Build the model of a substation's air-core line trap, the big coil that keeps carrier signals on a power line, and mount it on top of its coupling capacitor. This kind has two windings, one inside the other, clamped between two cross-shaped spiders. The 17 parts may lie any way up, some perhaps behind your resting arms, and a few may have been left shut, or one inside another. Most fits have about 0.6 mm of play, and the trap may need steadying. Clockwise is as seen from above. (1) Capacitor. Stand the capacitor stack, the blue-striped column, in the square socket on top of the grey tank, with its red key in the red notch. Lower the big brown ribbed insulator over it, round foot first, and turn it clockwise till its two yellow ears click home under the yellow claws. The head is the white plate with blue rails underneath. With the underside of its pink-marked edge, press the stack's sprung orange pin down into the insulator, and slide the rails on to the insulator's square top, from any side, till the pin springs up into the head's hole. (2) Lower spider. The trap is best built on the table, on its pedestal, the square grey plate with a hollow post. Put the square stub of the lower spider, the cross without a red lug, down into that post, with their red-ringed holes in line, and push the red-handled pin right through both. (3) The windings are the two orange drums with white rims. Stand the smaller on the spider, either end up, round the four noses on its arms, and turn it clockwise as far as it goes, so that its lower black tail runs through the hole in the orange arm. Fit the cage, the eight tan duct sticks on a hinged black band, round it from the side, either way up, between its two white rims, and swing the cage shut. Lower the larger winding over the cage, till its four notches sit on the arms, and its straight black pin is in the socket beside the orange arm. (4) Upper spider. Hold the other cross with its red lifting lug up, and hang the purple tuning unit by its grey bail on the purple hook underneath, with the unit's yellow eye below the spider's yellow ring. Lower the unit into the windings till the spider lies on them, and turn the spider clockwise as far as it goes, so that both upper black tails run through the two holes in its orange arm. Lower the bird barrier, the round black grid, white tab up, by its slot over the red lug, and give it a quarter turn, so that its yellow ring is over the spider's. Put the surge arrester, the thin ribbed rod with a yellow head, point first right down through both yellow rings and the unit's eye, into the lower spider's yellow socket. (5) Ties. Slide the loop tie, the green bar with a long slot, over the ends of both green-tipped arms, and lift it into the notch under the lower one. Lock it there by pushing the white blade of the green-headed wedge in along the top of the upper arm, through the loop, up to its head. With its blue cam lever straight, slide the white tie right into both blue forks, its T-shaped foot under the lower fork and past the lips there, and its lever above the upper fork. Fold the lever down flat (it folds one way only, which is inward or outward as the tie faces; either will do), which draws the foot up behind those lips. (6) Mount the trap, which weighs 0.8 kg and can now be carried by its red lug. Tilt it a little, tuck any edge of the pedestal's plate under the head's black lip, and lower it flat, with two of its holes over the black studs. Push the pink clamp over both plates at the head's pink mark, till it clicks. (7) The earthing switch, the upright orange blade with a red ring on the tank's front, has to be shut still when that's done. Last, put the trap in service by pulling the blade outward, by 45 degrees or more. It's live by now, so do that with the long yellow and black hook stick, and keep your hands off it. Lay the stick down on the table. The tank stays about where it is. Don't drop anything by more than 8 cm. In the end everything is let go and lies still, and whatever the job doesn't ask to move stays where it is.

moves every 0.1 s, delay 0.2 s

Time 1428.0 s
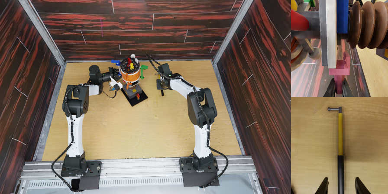C559 R532724404494588547600501510040 L473704417594501534499600499013

L502488496
L502489496
L502488496
L502488495
L502489495
L502488495
L502489496
L502489495
L502489495
L502488496
L502488496
L502488495
L502488496
L502488496
L502488496
L502488495
L502488496
L502489496
L502488496
L502488496
L502488496
L502488496
L502488496
L501488496
L501489497
L502490497
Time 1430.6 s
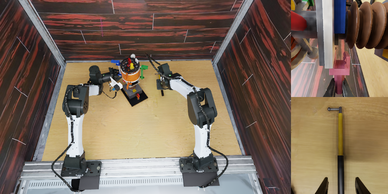C559 R532724404494588547600501510040 L472704417594501535499600499013

L502492497
L502493497
L502493497
L502493497
L502493497
L501495497
